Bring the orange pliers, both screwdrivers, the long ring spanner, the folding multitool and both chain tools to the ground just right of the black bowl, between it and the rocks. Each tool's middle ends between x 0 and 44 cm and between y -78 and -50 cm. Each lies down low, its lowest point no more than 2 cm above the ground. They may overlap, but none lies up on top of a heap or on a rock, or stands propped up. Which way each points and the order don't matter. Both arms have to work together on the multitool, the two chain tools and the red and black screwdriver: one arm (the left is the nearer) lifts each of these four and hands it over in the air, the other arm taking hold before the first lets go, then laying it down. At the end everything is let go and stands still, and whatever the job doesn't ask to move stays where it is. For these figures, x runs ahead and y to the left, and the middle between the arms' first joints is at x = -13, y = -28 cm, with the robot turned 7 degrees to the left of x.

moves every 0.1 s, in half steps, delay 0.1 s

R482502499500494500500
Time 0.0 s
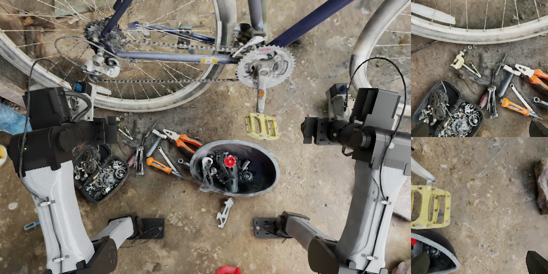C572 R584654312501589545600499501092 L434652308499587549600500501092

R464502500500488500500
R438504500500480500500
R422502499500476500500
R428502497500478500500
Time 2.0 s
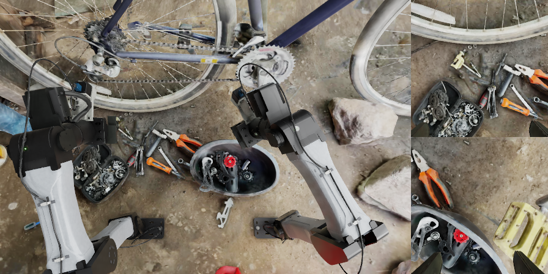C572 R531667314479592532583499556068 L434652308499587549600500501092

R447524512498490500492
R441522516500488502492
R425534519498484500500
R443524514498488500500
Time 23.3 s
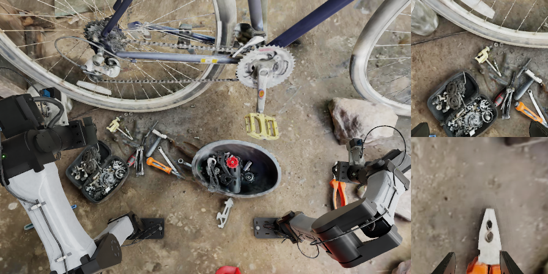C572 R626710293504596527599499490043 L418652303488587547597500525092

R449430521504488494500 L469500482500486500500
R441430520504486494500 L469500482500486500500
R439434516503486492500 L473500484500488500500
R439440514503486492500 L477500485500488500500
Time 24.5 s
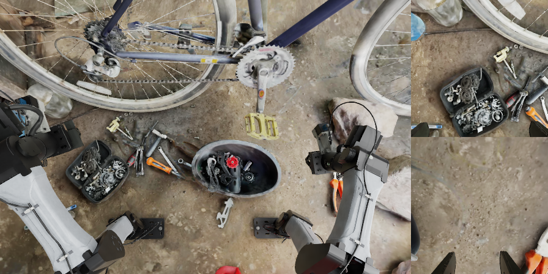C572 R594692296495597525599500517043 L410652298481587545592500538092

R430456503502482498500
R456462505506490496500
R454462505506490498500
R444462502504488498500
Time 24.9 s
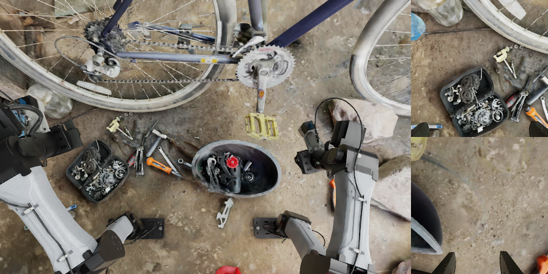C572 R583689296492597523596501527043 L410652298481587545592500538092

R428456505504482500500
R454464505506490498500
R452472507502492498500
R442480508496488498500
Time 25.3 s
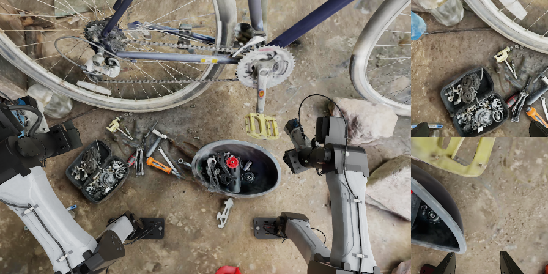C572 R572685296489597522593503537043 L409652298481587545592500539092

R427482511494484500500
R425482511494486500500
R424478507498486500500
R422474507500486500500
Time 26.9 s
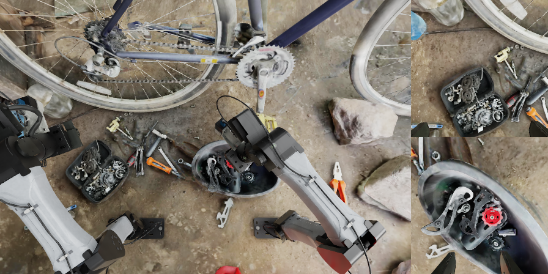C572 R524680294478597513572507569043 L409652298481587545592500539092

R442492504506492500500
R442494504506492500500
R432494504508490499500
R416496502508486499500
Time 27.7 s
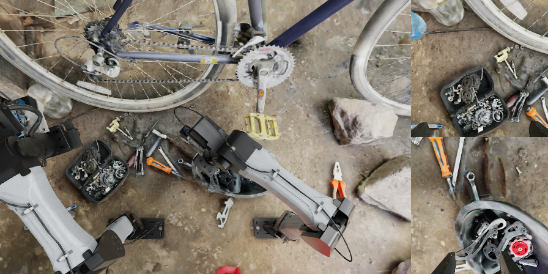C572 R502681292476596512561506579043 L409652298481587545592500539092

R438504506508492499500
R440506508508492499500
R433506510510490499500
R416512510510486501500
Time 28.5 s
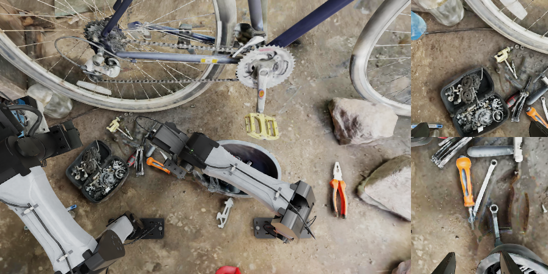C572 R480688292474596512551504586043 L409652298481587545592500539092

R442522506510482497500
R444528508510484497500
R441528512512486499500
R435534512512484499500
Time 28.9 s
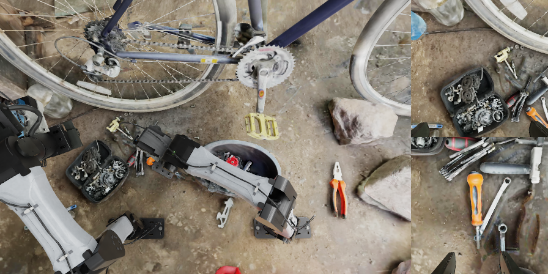C572 R470693291473596512544502590043 L409652298481587545592500539092

R454546505508486495500
R474544506506490494500
R484536505504494496500
R488532505504494496500
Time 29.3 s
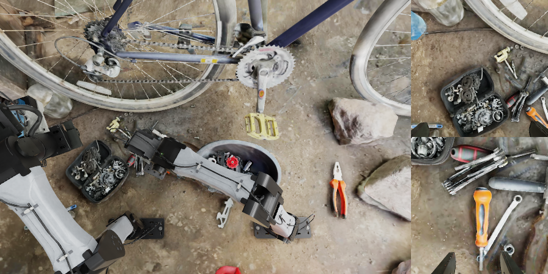C572 R465700291474596511541501591043 L409652298481587545592500539092

R492532503504494494500
R496536498501494492500
R498530498502494494500
R498528500502496496500
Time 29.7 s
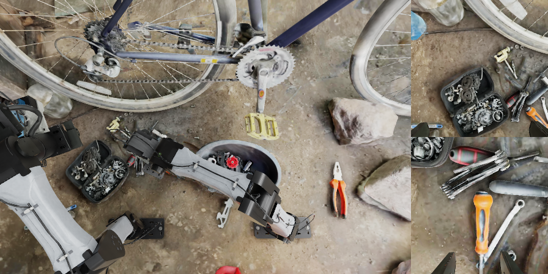C572 R463702292474596511540501592043 L409652298481587545592500539092

R500530502502498494500
R502536502500500494500
R502538504500502494500
R506534502499500492500
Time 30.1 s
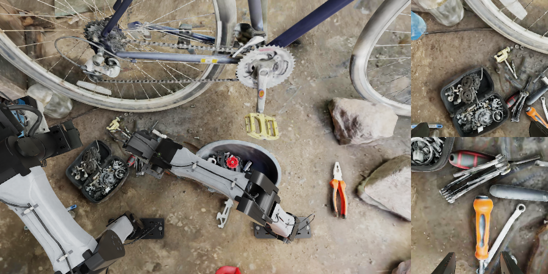C572 R462704292472595512540501592043 L409652298481587545592500539092

R508530501499500492500
R506526502499500492500
R508524501499500492500
R506524502502500494500
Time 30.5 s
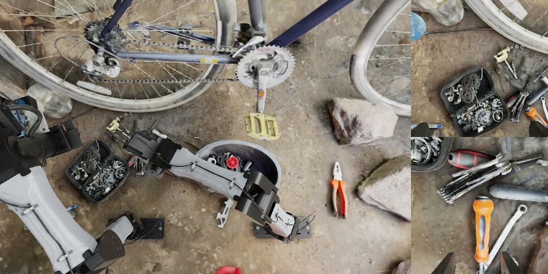C572 R462705292473596511540501592043 L409652298481587545592500539092

R506520502502500494500
R508520501500500494500
R506518502500500494500
R506518502500500494500
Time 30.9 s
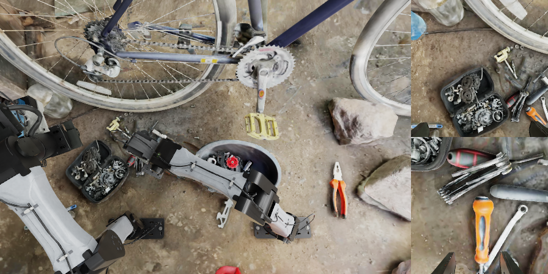C572 R462705292473596511540501592043 L409652298481587545592500539092

R506518502502500494500
R506518502502500494500
R508518501502500494500
R508518501500500494500
R508518499500500494500
R506518502500500494500
R506518502502500494500
R506518502502500494500
R506544506501502490500
R505572508501502486500
R501594510501504486500
R501604508499504486500
R502578504501502488500
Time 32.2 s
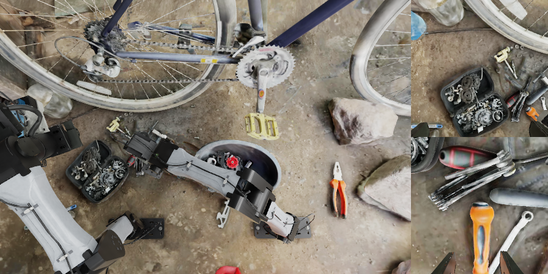C572 R460715294475596511541500591043 L409652298481587545592500539092

R502560502499500492500
R498550500
R500550498
R504556496497500492500
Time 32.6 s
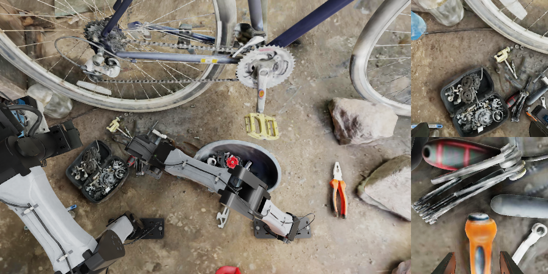C572 R459720294475596512541500591043 L409652298481587545592500539092

R506554496497500492500
R504548496497500492500
R506540496499500492500
R502522500502500496500
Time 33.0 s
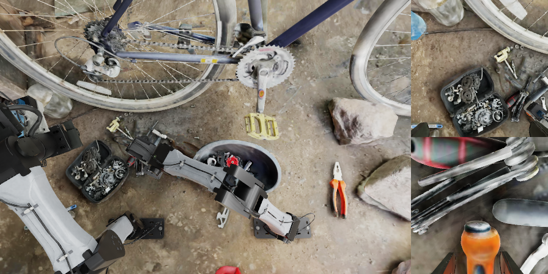C572 R459725294476596511542500591043 L409652298481587545592500539092

R498506500502500500500
R502506500502500498460
R502508498502500498460
R502508498502500496478
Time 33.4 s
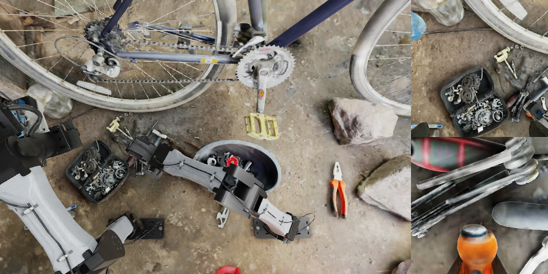C572 R458724295475596512542500591023 L409652298481587545592500539092

R504508498502500496477
R502508498502500498477
R502508498
R502508498
R504508498
R504508498
R504508498
R504508498
R504508498
R504508498
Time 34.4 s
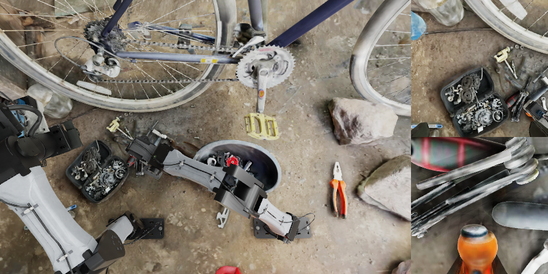C572 R458724295475596512542500591023 L409652298481587545592500539092

R502508496
R502506496
R502506496
R502506498
R502506498
R498458500502498502490
R492410503505498508490
R490374503505498510490
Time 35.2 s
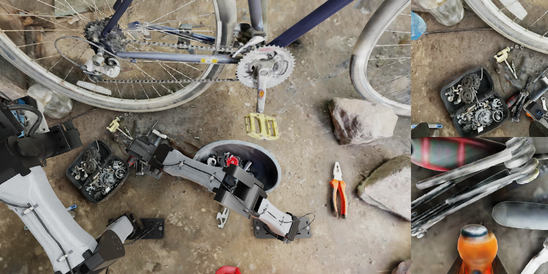C572 R460724294479597510542500591023 L409652298481587545592500539092

R480342507509498515490
R473356512511498521490
R481340509511500521490
R496330504507502516490
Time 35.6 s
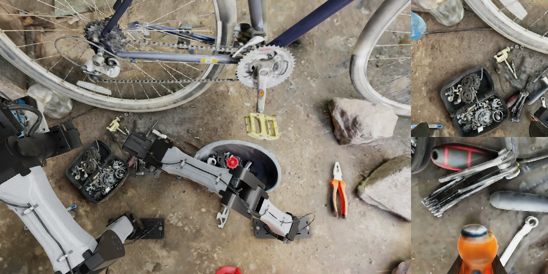C572 R460711294479597510542500591023 L409652298481587545592500539092

R492356507507502518490
R509380509507508520490
R546412501501514510490
R572414499496520504490
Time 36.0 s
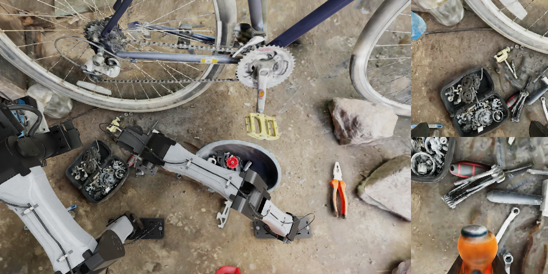C572 R461697293477597511544500590023 L409652298481587545592500539092

R556424502498518506490
R571410509501522510490
R597404508499528510490
R607402505497528510490
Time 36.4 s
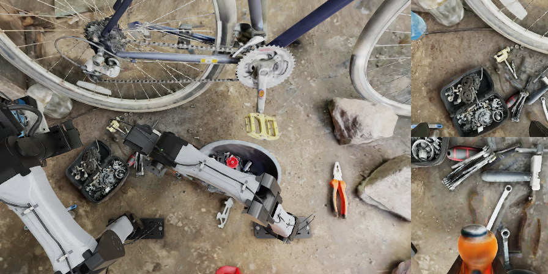C572 R472689291479597510552502586023 L409652298481587545592500539092

R597402508499526514490
R588416502499524514490
R564444498497516510490
R566452500497516508490
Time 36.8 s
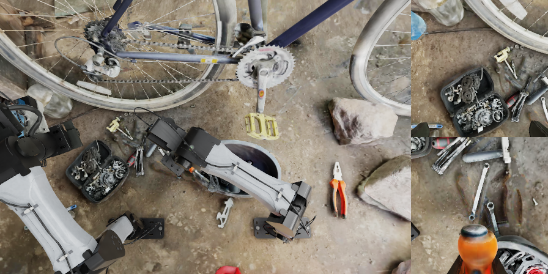C572 R486677292476596513562504579023 L409652298481587545592500539092

R574454501497516508490
R590448502497518508490
R568448504501514510490
R568450502503512510490
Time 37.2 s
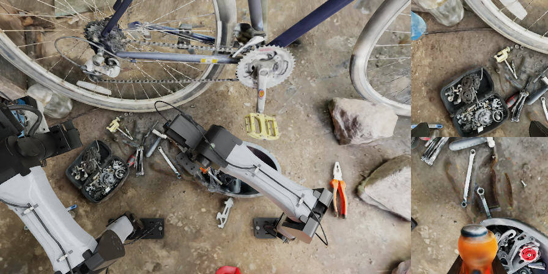C572 R497673293477596514568506573023 L409652298481587545592500539092

R576460501503510508490
R592462504500510506490
R570462503503506508490
R568464502505504508490
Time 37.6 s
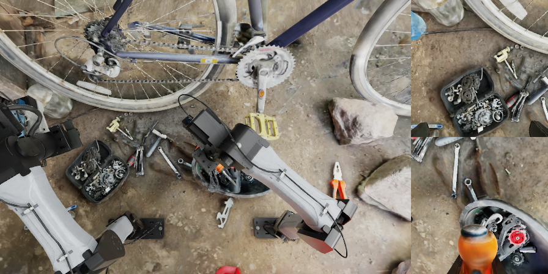C572 R508669294476596516573507568023 L409652298481587545592500539092

R574470499502506506490
R590470502502510506490
R568470500504506506490
R566472498504504506490
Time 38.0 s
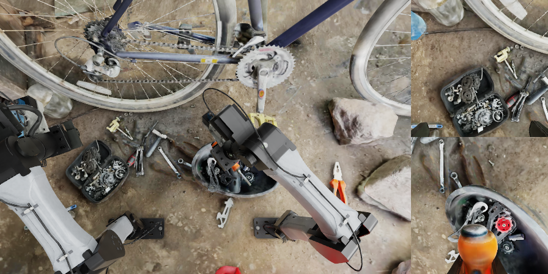C572 R520667295476595518578507563023 L409652298481587545592500539092

R574478497502506506490
R590480500502510506490
R564478498504506506490
R562480496504504506490
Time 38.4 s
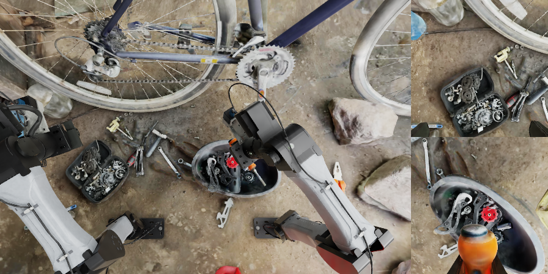C572 R532665297477595521582508557023 L409652298481587545592500539092

R570486497504506506490
R588490500504510504490
R560486496504504504490
R558490498504504506490
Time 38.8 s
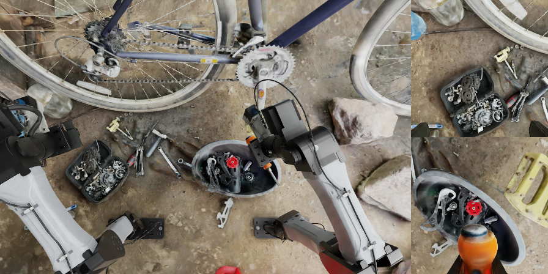C572 R543665298478595524587507549023 L409652298481587545592500539092

R564496502502506506490
R581500507502512506490
R552492501504504506490
R548498505504502506490
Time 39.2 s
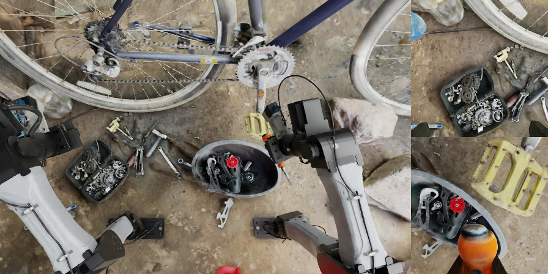C572 R555666301480595525591508541023 L409652298481587545592500539092

R553504515505504508490
R568512524503510508490
R549506521504506506490
R550512523502504506490
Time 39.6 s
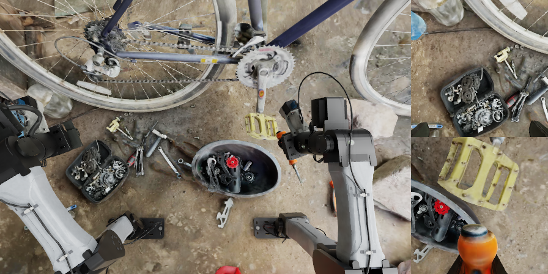C572 R565668304480594528594510533023 L409652298481587545592500539092

R556518528503508508490
R568524532501512508490
R550518523501506508490
R548518525500504506490
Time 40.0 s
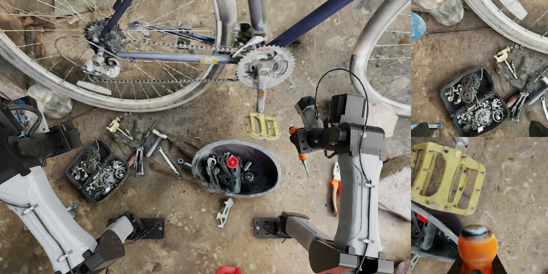C572 R576673309481594529596512524023 L409652298481587545592500539092

R552520531502506506490
R565526538502510506490
R550522529500508506490
R546522531500508504490
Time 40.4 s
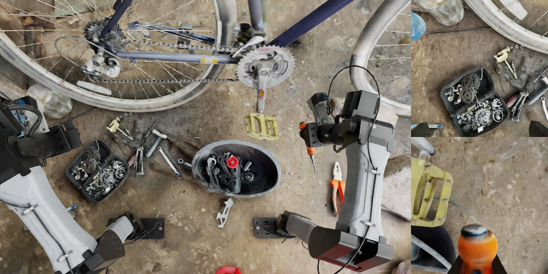C572 R586677315483594530598512517023 L409652298481587545592500539092

R549522539502510502490
R559526548502514500490
R549520537500514500490
R541518547500514496490
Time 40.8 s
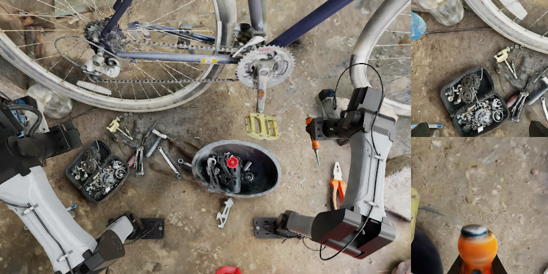C572 R593684321484594530599513511023 L409652298481587545592500539092

R540514561501516492490
R543518575501518490490
R536508558501516492490
R524514559501514492490
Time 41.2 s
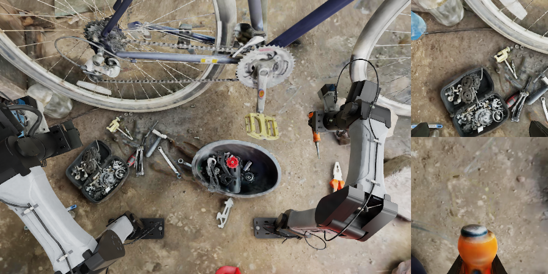C572 R598691330489595529599510503023 L409652298481587545592500539092

R516518565503514490490
R513530575503514490490
R512524557499512492490
R508524556499512492490
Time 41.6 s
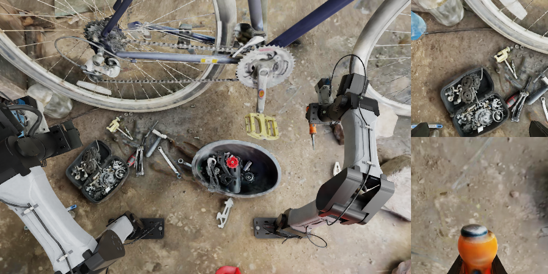C572 R599699339494596527600507498023 L409652298481587545592500539092

R504524564503514492490
R497532574505514490490
R498524556503512492490
R495528552501512492490
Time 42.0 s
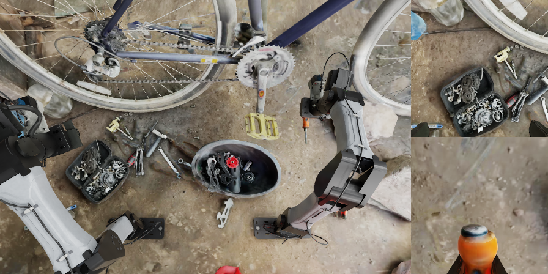C572 R597707348498596527600504494023 L409652298481587545592500539092

R494528559505512492490
R492532563505510492490
R489542539499508492490
R493540522498508494490
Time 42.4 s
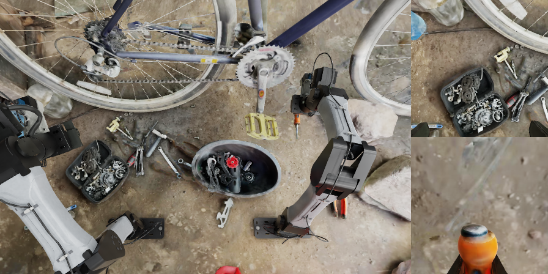C572 R594716354502596526600501490023 L409652298481587545592500539092

R499536512498508494490
R500534502496506496490
R498538496494502498490
R498536496
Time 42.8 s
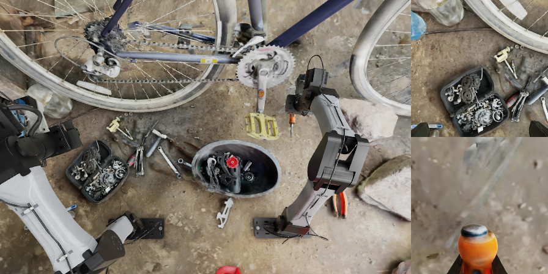C572 R593721356504596526599499488023 L409652298481587545592500539092

R498530498498498500490
R500524498
R504522498
R506522500498500500490
